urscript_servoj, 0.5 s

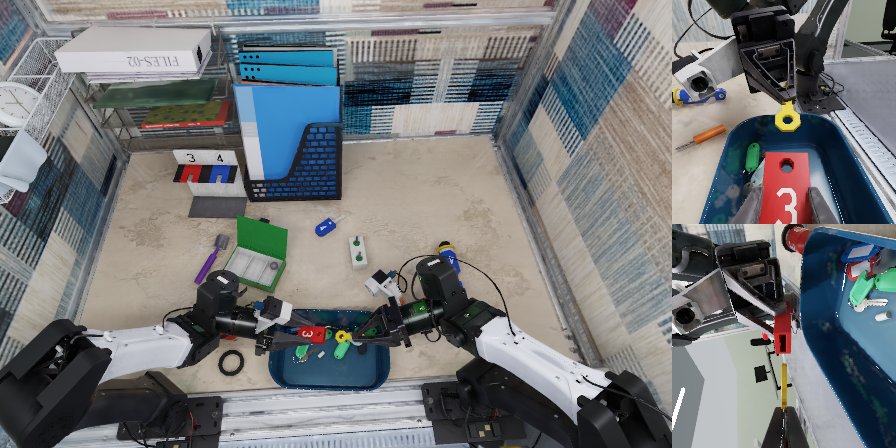R joints 29 49 16 -3 -66 61, 99 -75 142, -17 95 -25, -6 -27 -96, 3. L joints -38 73 13 35 59 23, 116 26 123, -18 -97 -19, -98 18 0, 30. Camera -148 -19 889, 56 -3 -83, -6 -100 0
servoj([0.5103, 0.8581, 0.2752, -0.0596, -1.1560, 1.0656]) # right
rq_move(247) # right
servoj([-0.6709, 1.2712, 0.2292, 0.6184, 1.0356, 0.3937]) # left
rq_move(174) # left

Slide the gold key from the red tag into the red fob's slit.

servoj([0.4631, 0.8842, 0.3215, -0.1769, -1.1712, 0.9745]) # right
rq_move(255) # right
servoj([-0.6736, 1.2717, 0.2273, 0.6197, 1.0344, 0.3938]) # left
rq_move(255) # left
